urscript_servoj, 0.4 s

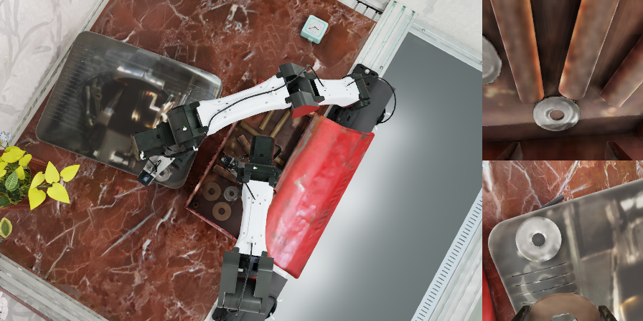R joints 49 132 129 -68 1 -36, 342 90 143, 23 24 -94, 97 -11 21, 51. L joints -68 98 61 -52 5 -67, 96 31 45, -8 -5 -100, -2 -100 5, 62. Camera 102 123 1292, 6 -10 -99, -86 -51 0
servoj([0.8624, 2.3079, 2.2579, -1.1904, 0.0192, -0.6268]) # right
rq_move(117) # right
servoj([-1.1789, 1.7118, 1.0593, -0.9077, 0.0872, -1.1618]) # left
rq_move(85) # left

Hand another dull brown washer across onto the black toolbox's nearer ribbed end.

servoj([0.8663, 2.3456, 2.2337, -1.1847, 0.0327, -0.6148]) # right
rq_move(148) # right
servoj([-1.1846, 1.7680, 1.0576, -0.8990, 0.0631, -1.1891]) # left
